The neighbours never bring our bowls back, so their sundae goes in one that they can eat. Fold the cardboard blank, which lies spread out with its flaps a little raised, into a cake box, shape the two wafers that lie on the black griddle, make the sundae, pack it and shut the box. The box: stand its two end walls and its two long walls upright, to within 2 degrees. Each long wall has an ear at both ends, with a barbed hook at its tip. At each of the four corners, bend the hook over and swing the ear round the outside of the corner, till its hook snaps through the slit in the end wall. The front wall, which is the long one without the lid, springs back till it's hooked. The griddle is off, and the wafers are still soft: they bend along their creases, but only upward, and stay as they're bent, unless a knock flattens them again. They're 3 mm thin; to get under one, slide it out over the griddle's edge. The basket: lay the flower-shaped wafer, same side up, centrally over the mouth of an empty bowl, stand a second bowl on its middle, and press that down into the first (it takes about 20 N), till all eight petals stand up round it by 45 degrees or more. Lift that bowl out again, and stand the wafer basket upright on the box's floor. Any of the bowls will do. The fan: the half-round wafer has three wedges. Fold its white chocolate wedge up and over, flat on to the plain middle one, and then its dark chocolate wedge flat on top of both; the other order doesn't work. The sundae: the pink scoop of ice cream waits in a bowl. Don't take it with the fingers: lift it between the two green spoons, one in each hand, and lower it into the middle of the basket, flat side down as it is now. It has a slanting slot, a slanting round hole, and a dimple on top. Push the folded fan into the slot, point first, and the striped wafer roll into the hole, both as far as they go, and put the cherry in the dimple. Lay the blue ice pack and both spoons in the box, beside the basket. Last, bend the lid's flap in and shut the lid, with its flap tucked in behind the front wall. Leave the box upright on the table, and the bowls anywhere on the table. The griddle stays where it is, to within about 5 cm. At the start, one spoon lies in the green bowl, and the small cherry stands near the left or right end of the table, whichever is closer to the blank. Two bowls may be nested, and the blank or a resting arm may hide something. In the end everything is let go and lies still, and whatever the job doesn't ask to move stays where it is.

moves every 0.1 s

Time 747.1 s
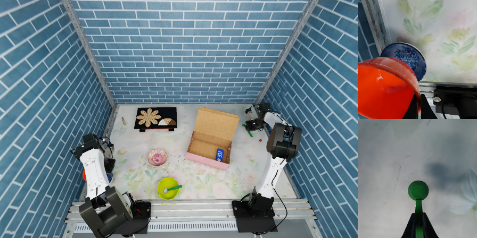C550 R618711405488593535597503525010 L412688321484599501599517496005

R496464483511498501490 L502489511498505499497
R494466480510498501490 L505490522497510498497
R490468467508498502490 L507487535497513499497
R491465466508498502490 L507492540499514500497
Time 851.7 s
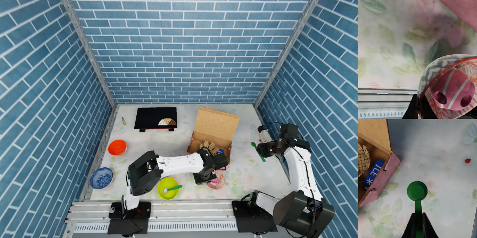C550 R605680349485587546596502528010 L536704317513599500596487524005

L507502507504500499496
L507502507504500499496
L507502507504500499496
L507502507504500499496
L507502507504500499496
L506501506503500499496
L505500505
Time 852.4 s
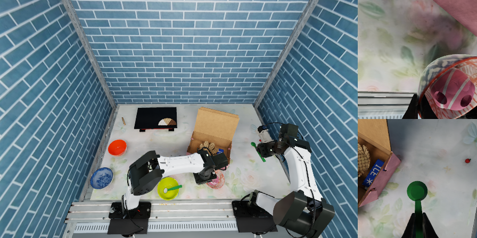C550 R605680349485587546596502528010 L537705318513599502596487524005

L504498503
L504497502
L504497502
L504497502
L504497502
L504497502
L504497502
L504497502
L504497502
L504497502
L503497501
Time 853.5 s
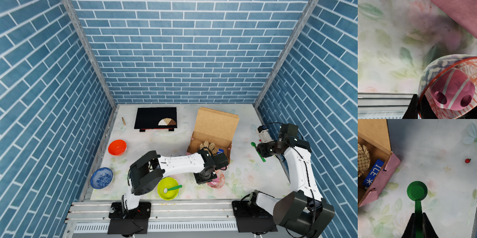C550 R605680349485587546596502528010 L538705318514599502596486524005

L502497501
L501498500
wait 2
R500499500 L503501501502501492496
R500498501 L505503503503501485496
